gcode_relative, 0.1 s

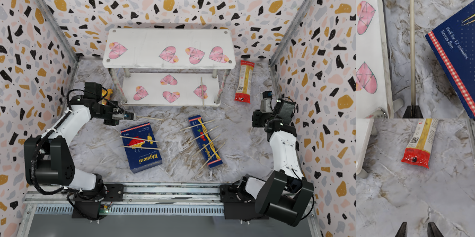R 316 -372 148, 70 2 -72, 2 -100 0, 23. L 319 208 122, 31 -54 -78, -89 12 -44, 4. Camera -125 -13 946, 46 -1 -89, 0 -100 1

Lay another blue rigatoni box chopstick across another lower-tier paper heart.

T1 G91 G1 X0.0 Y0.0 Z0.0 A0.0 B0.0 C0.0 S23.8
T2 G91 G1 X8.3 Y-11.9 Z0.4 A0.1 B-2.2 C0.5 S0.0
